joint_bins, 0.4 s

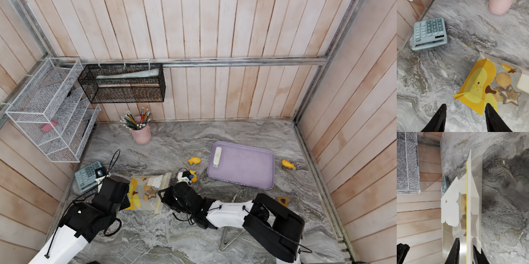R joints 56 110 57 26 0 80, 287 126 98, 49 74 -46, -11 -47 -87, 15. L joints -26 56 49 -52 -29 -39, 251 274 181, 62 24 -74, 36 -93 0, 48. Camera -61 -26 894, 64 0 -77, -2 -100 -2

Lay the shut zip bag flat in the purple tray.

106 111 106 133 111 120 29 128 128 128 128 128 128 131
